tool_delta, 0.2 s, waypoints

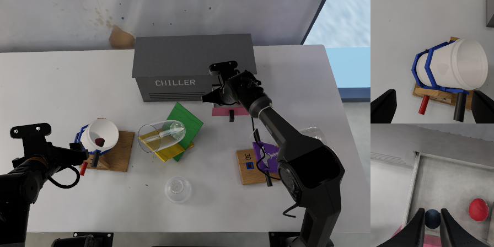R 100 723 450, -7 91 40, 99 0 17, 14. L -338 598 229, -11 77 63, 99 4 13, 76. Camera 852, -4 90 44, 100 4 0

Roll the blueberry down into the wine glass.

R500524484500499508498
